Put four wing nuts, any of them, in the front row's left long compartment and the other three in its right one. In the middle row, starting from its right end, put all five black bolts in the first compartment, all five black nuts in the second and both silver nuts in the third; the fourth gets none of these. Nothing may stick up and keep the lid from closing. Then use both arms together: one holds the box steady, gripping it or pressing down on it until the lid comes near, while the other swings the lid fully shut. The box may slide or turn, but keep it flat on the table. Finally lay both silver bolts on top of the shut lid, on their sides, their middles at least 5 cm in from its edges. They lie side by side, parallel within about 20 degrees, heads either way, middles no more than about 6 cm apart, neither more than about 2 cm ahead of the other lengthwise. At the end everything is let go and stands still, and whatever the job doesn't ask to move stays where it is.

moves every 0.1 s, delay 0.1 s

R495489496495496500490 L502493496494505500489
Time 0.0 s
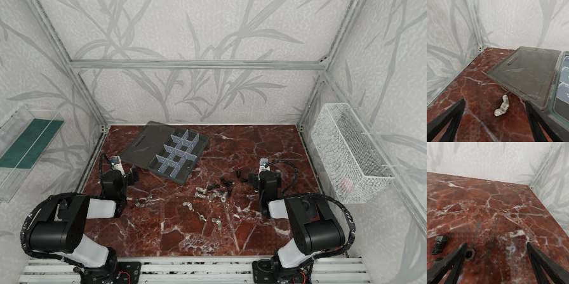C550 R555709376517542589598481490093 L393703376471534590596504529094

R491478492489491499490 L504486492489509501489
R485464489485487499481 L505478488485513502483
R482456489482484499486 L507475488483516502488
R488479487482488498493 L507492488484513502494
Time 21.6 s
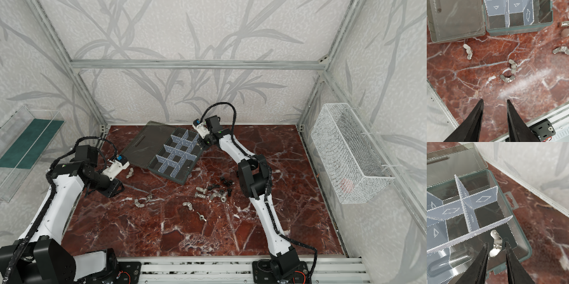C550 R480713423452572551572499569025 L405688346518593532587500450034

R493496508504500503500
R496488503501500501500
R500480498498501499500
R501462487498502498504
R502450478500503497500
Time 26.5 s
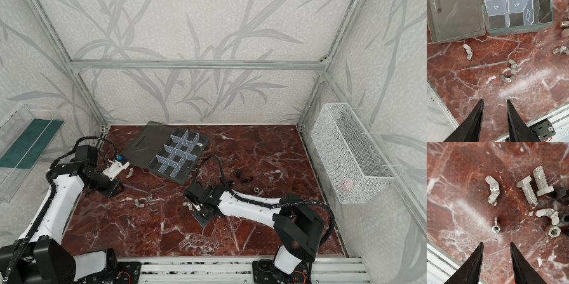C550 R488712325481596520571499571041 L405688346518593532587500450034

R497505500
R498505500
R498505500
R498505500
R498505500
R498505500
R498504500
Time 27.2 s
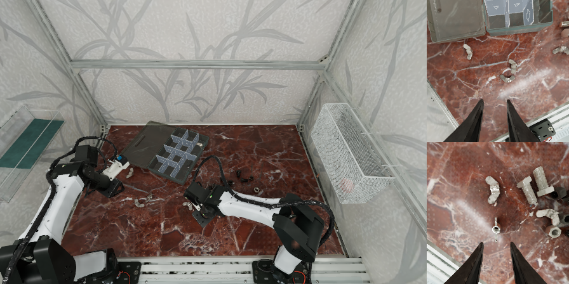C550 R488712325480596520571499571041 L405688346518593532587500450034

R498502500
hold
hold
hold
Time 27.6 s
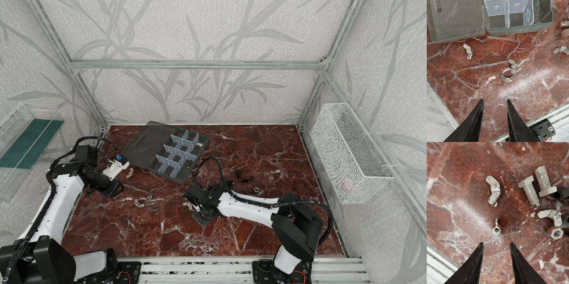C550 R488713325481596521571499571041 L405688346518593532587500450034

R499506501
R498511502
R498516503
R497517503
R497510504
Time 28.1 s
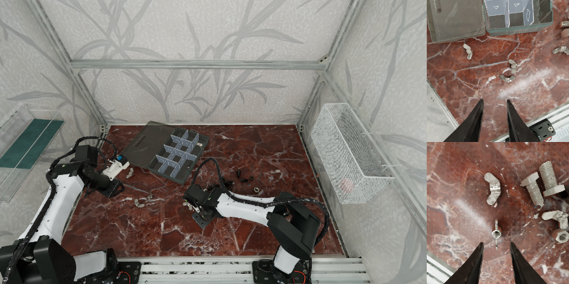C550 R487717325482596520571499571041 L405688346518593532587500450034

R496508505
R496507505
R497509504
R499507503
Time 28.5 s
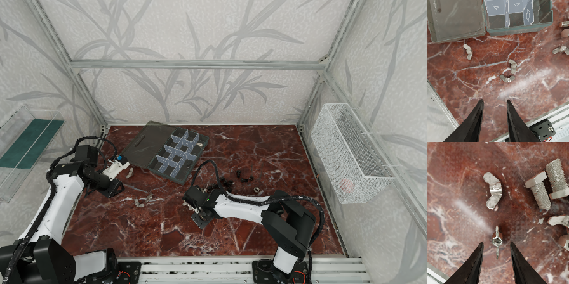C550 R486720326481596521571499571041 L405688346518593532587500450034

R499507503
R499507504
R499509503
R500508503
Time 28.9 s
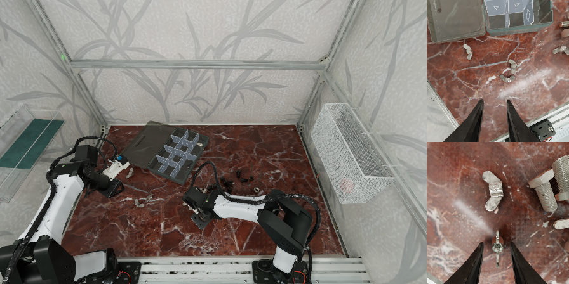C550 R486722326481596521571499571041 L405688346518593532587500450034

R500504503
R500503503
R501503502
R502503502
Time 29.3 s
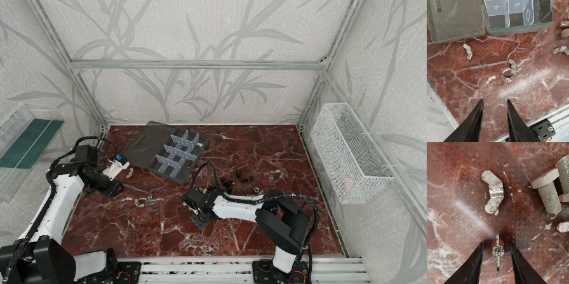C550 R485723327480596521571499571041 L405688346518593532587500450034

R502503502
R502503502
R502503502
R502503502
R502503502
R502503501
R501503500
R501503500499500499460
R502503500499500499460
R503502499499500498482
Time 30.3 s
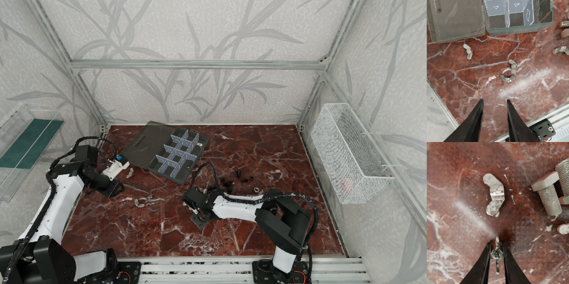C550 R484723327479595521571500571018 L405688346518593532587500450034

R504502499499500498483
R504502499499500498483
R504502499
R504502499
R504502499
R504502499
R504502499
R503502499
R503502499
R503502499
R514490494498502494490
R524479489496504490490
R521455490499503494490
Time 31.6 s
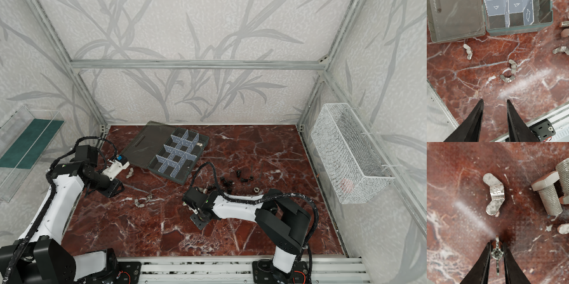C550 R487723326484597520571498571018 L405688346518593532587500450034

R511431493504502501490
R495418515510501509490
R484417535513501514490
R483442544511502512490
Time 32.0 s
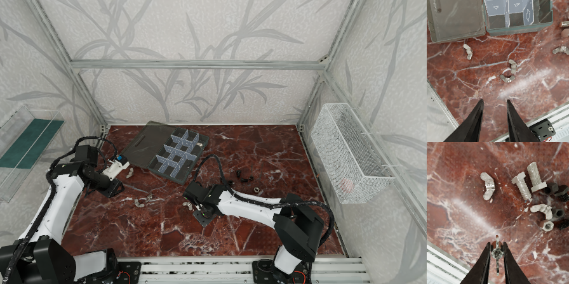C550 R488705328482595524572496569018 L405688346518593532587500450034

R489464546509503509490
R489478545507502507490
R488484535506501507490
R485482539507501508490
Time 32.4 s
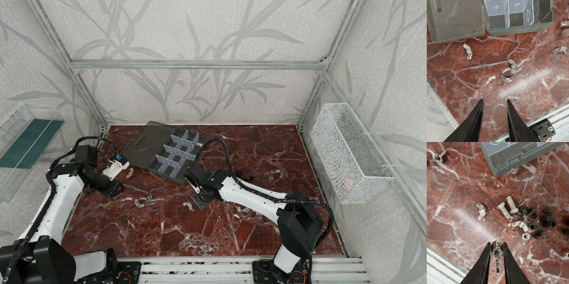C550 R487700341481594529576495565018 L405688346518593532587500450034

R482478543508501510490
R479477551508502511490
R481478543508501511490
R482479542508501510490
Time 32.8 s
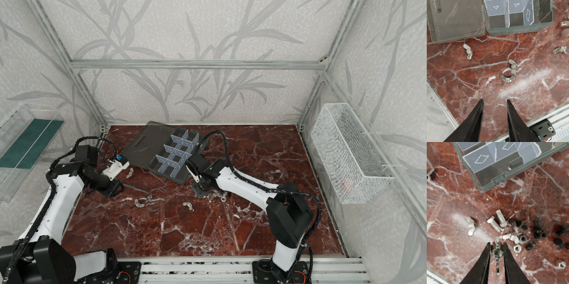C550 R486700354480592533578495562018 L405688346518593532587500450034

R482478543508500510490
R481477551509501511490
R483478544508501510490
R484478543508501510490
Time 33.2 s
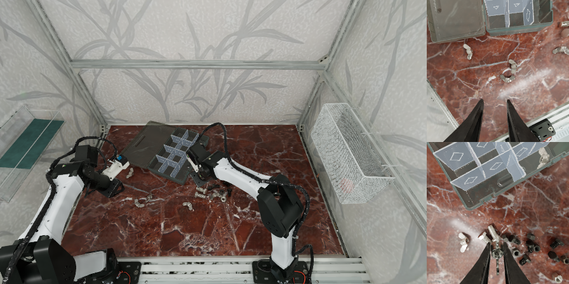C550 R484701366479591536581495559018 L405688346518593532587500450034

R483477545508501510490
R482477551509502510490
R485477541509501509490
R486478540508501509490
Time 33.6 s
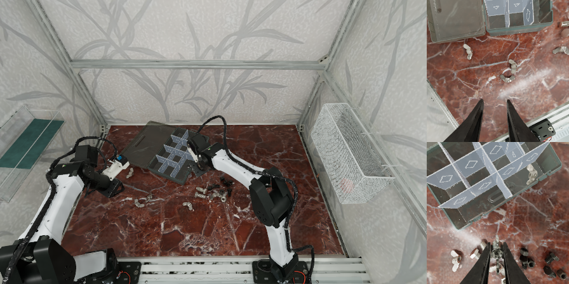C550 R482701378478589540583496556018 L405688346518593532587500450034

R485477542508501508490
R484477551509502509490
R489479537507501507490
R490482534507501507490
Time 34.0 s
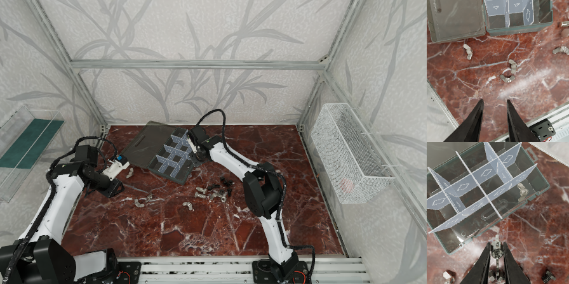C550 R480702390477587544585496553018 L405688346518593532587500450034

R486480537508501508490
R482478547510502510490
R485479540510501509490
R487487538509501509490
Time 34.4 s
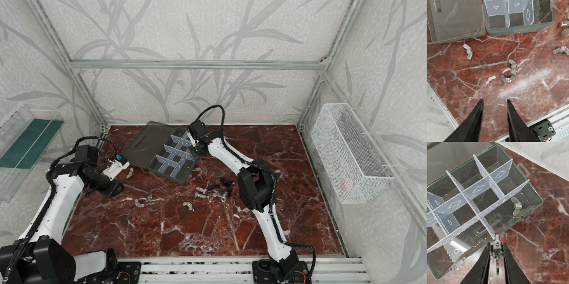C550 R478703401476584548586496551018 L405688346518593532587500450034

R484492538510501509490
R481492540512501510490
R483500533510501509490
R486504525509501508490
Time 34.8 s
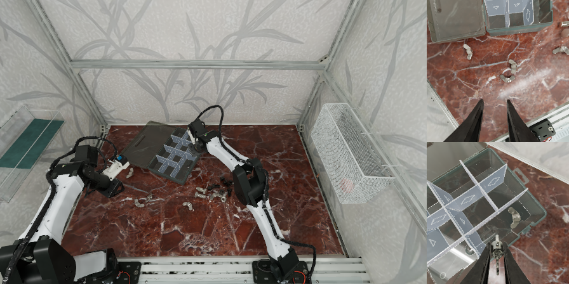C550 R476711408476583550587496549018 L405688346518593532587500450034

R486500522508501508490
R490506517506501506490
R492500514505501505514
R495497510503501504506
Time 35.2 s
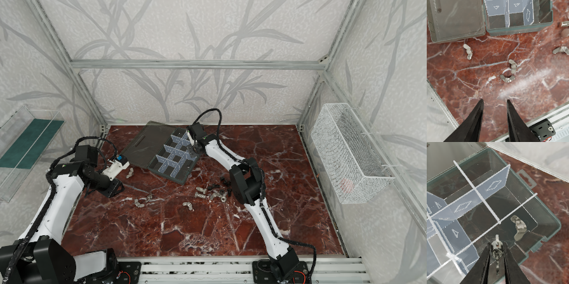C550 R473715412472580553587497549019 L405688346518593532587500450034

R497496507502501503500
R497497504501501503500
R497496504501501503500
R498496504501501503500
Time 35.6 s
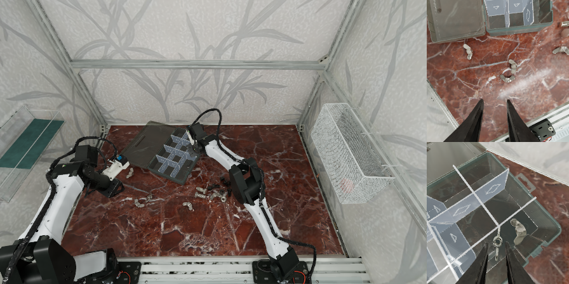C550 R473715413472579554587497549024 L405688346518593532587500450034

R498496504501501503500
R501489496497499500500
R505482488492498497500
R506457492496497500504
R506434498503495503500
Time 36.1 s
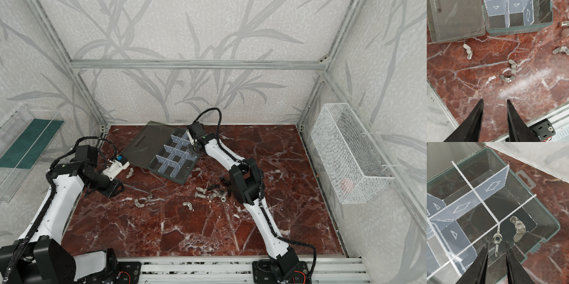C550 R474713411475583550587497549025 L405688346518593532587500450034

R515440492505495504511
R524445484504495504509
R529447477504496504505
R519449487506497506500
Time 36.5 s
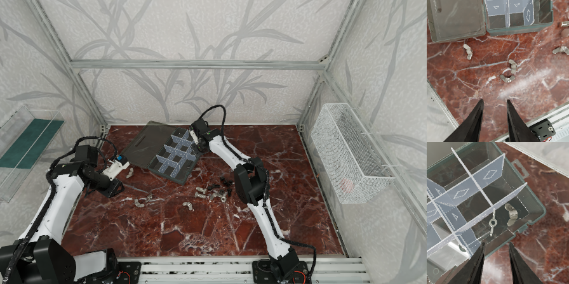C550 R483709404477587544585497552036 L405688346518593532587500450034

R517456489507496506509
R517463486506495505509
R523468479504495504505
R517463487506496505500
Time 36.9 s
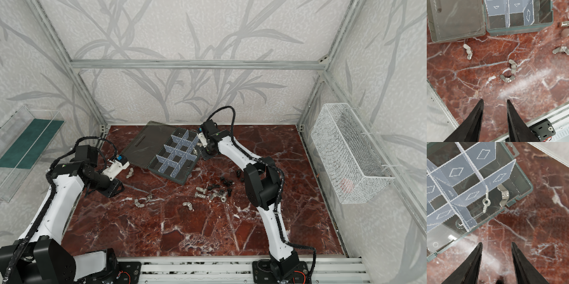C550 R493708397479589539584497554044 L405688346518593532587500450034

R517460489507496506500
R519462487507496505500
R524467480505495504500
R518468485505496505500
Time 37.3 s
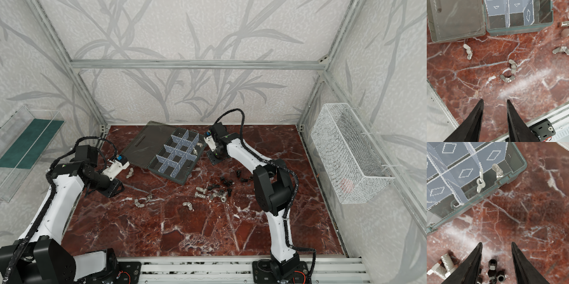C550 R502706389480591537583497555044 L405688346518593532587500450034

R518469485504496505500
R519472482503495504500
R524476475501495502500
R519476479501495502500
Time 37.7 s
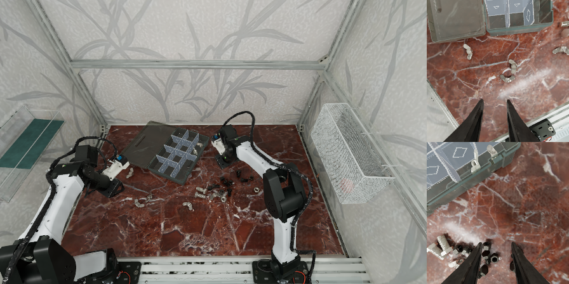C550 R511705383480592534582497557044 L405688346518593532587500450034

R520476478501495503500
R522478476501495503500
R528480470500495502500
R521479477502495503500
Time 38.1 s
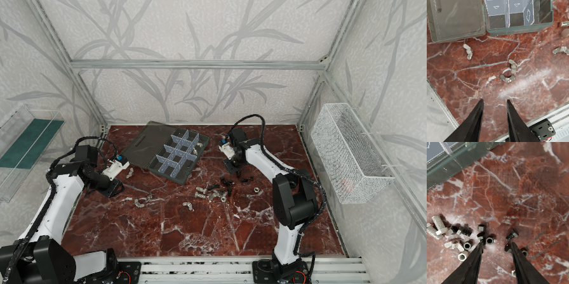C550 R521704375482594529581498558044 L405688346518593532587500450034

R520479478502495503500
R522481476501494502500
R527483471500494502500
R521483476501495502500
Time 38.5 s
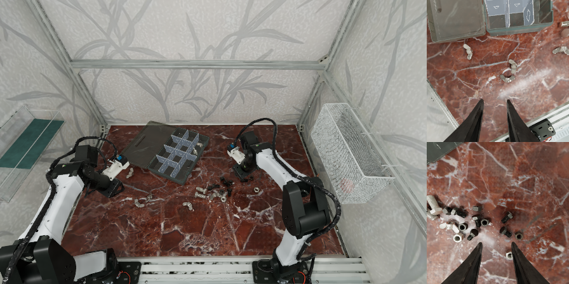C550 R530703368483595526580498560044 L405688346518593532587500450034

R522482478502496503500
R524483478503496503500
R528484477503497502500
R529490478503498502500
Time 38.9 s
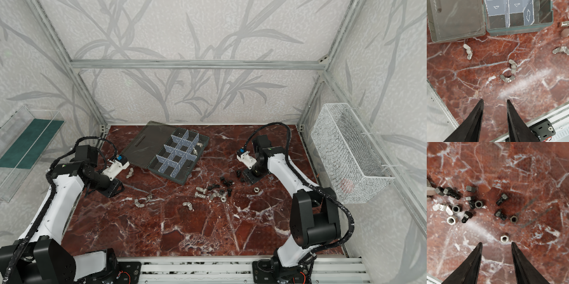C550 R541702361484596524580498560044 L405688346518593532587500450034

R528497480503499502500
R524502482503499502500
R511507491503498502500
R498507502504496502500
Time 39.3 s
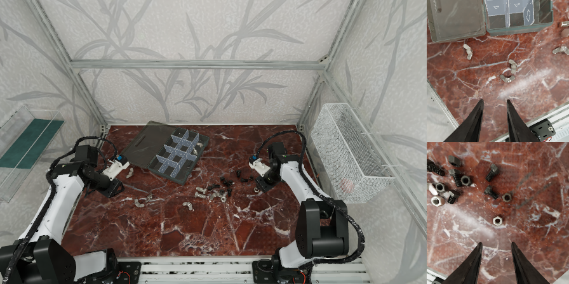C550 R551706354486597521581499558045 L405688346518593532587500450034

R491507508505496502500
R491509509504497502500
R492508507503498502500
R492506507503498502500
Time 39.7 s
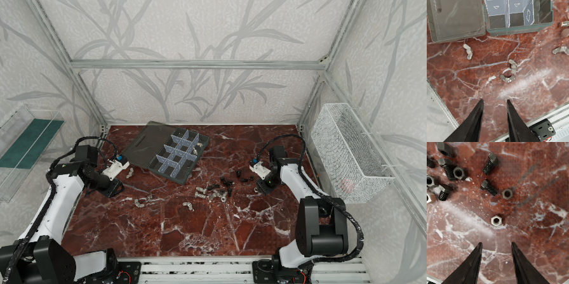C550 R551710355486597521581499559045 L405688346518593532587500450034

R491503507504498502500
R491503506504498502500
R491503505503498502500
R492504505503499502500
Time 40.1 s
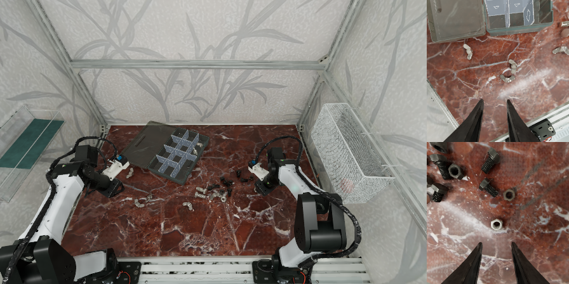C550 R550713355486597521580499560045 L405688346518593532587500450034

R492503505503499502500
R493500504503499502500
R493497505503499502500
R494495504503499502500
